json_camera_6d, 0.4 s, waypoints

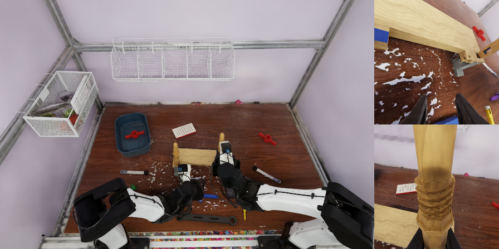R 138 115 827, -9 -60 80, 99 -13 2, 22. L 51 247 868, 51 -23 83, 81 -21 -55, 39. Camera 886, 0 -63 -78
{"right": {"position": [0.138, 0.115, 0.827], "rotation": [-0.096, -0.792, -0.603, 0.991, -0.132, 0.015], "gripper": 0.022}, "left": {"position": [0.051, 0.247, 0.868], "rotation": [-0.299, -0.951, -0.075, 0.806, -0.210, -0.553], "gripper": 0.039}}

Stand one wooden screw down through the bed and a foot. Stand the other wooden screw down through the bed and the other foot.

{"right": {"position": [0.163, 0.117, 0.827], "rotation": [-0.007, -0.706, -0.708, 0.998, 0.040, -0.049], "gripper": 0.008}, "left": {"position": [0.051, 0.246, 0.868], "rotation": [-0.299, -0.951, -0.075, 0.808, -0.211, -0.550], "gripper": 0.039}}
